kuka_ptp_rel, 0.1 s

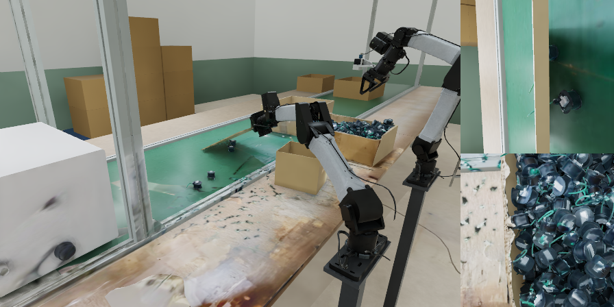R joints -13 77 98 -84 -7 -12, 278 -353 316, 47 2 -89, 2 -100 -1, 95. L joints -30 152 138 -13 -6 74, 632 -34 146, 82 -34 -45, -49 -2 -87, 4. Camera -184 967 513, 65 -67 -36, -72 -69 0

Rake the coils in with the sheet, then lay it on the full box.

L: PTP_REL {A1 -0.36, A2 -1.11, A3 1.87, A4 -4.76, A5 0.55, A6 -1.49}
L: GRIP(0.0)
